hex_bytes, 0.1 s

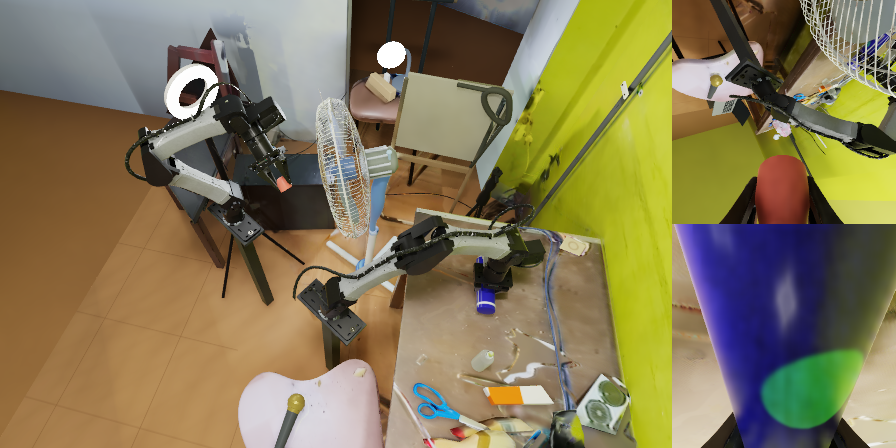R 442 1086 455, 5 99 -11, 98 -6 -17, 49. L -146 854 669, 50 62 -60, 86 -45 26, 34. Camera 1127, 0 85 53, 100 0 0

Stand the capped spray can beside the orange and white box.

80B7AE7758168477CCEE7800800800800800800FFF
